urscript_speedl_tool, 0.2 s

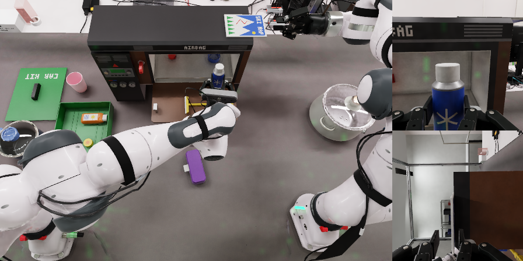R 330 648 714, -100 0 -4, 0 100 0, 32. L 112 779 562, 9 10 99, 100 0 -9, 45. Camera 1049, 3 92 39, 100 -3 0

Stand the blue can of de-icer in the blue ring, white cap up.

speedl(in_tool([0.000, 0.000, 0.000, 0.00, 0.00, 0.00]), a=5) # right
rq_move(162) # right
speedl(in_tool([0.007, -0.006, 0.092, 0.00, 0.00, 0.00]), a=5) # left
rq_move(180) # left
